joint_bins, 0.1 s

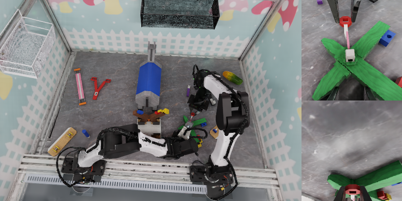R joints 9 114 82 -72 -9 30, 301 -229 47, -26 12 -96, -38 -93 -1, 19. L joints -80 130 77 4 -41 -37, 197 -188 15, 73 -38 -57, -46 -89 1, 31. Camera -145 -12 944, 49 2 -87, 6 -100 1

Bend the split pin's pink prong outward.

128 128 128 128 128 128 0 128 128 128 128 128 128 83
